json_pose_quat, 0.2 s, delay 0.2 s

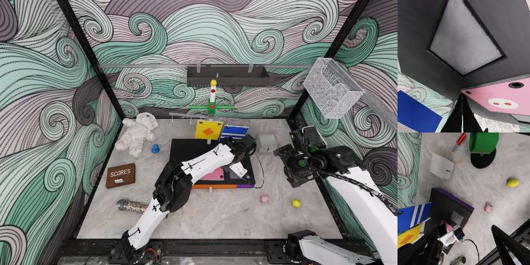R 253 -270 227, 42 -3 -91, -84 -39 -38, 96. L 352 -75 92, 41 1 -91, -64 72 -28, 0. Camera -55 59 792, 65 0 -76, 0 -100 0
{"right": {"position": [0.253, -0.270, 0.227], "rotation": [0.107, -0.813, 0.541, -0.189], "gripper": 0.096}, "left": {"position": [0.352, -0.075, 0.092], "rotation": [0.194, -0.369, 0.906, -0.074], "gripper": 0.000}}

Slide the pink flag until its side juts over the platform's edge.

{"right": {"position": [0.249, -0.273, 0.231], "rotation": [0.099, -0.813, 0.541, -0.191], "gripper": 0.097}, "left": {"position": [0.350, -0.073, 0.071], "rotation": [0.191, -0.368, 0.907, -0.073]}}
